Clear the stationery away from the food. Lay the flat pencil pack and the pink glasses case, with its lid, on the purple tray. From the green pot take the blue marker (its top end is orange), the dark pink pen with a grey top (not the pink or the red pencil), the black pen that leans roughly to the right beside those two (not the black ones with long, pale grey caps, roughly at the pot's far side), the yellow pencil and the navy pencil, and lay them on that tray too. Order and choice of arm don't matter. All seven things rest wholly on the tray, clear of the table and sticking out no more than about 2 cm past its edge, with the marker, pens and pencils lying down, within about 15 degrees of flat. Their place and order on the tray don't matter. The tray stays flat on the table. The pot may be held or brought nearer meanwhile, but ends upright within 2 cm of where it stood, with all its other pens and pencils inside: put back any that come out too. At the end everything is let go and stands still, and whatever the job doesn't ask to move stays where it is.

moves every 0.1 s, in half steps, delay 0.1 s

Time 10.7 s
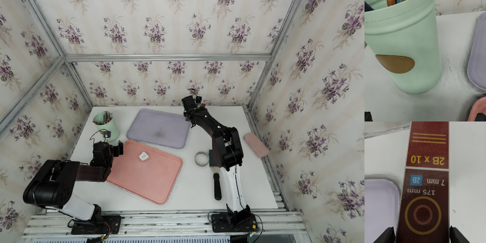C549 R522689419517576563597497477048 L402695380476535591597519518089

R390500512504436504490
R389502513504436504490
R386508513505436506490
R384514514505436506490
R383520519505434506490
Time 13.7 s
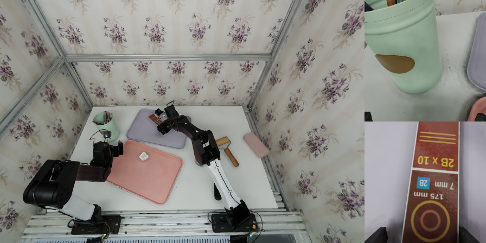C549 R469716421449575541563500578062 L402695380476535591597519518089

R507450493
R513420488
R519390483
R522374483501500501527
R522372489504502502527
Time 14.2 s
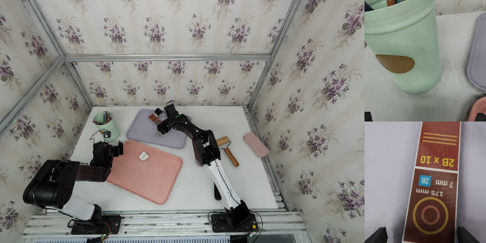C549 R469712419449576539562501578068 L402695380476535591597519518089

R520404493504502502514
R519440494
R517462495
R516470494
R514468495
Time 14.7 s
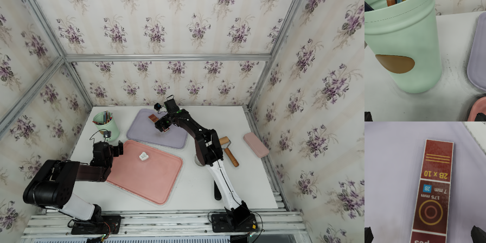C549 R470702418447575540561501579088 L402695380476535591597519518089

R514466498
R513466497
R511470501
R510484502
R510504502
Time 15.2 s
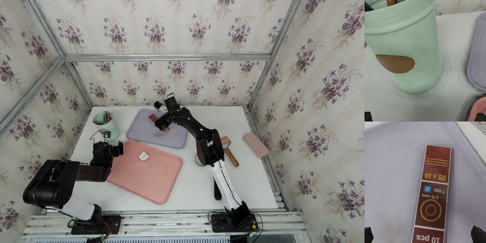C549 R470697417447574541561500579088 L402695380476535591597519518089

R508518501
R506520500
R503514500
R500512500
R500512500
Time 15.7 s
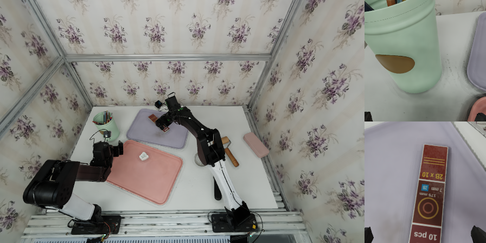C549 R471696418448574541562500579088 L402695380476535591597519518089

R499510501
R499506501
R499506501
R499506501
R499506501
R497506500
R499506501
R499506501
R497506500
R499506501
R499506501
R497506500
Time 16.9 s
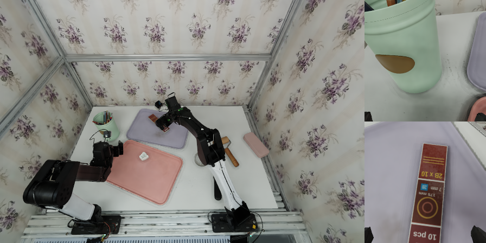C549 R471696418448575541562500578088 L402695380476535591597519518089

R497506500
R497504500
R500500500
R499496501
R499494501
R499494501
R523494496500502500500
R546494491499506499500
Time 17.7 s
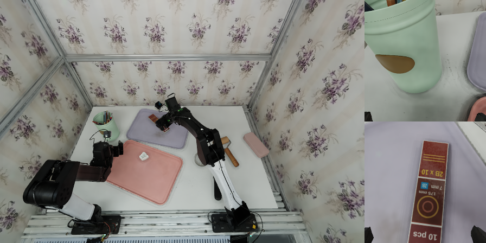C549 R471698418448575541562500578088 L402695380476535591597519518089

R572494482497508497500
R590466484501510499500
R590434493508512503500
R585422497514510504500
R583430494514510504500
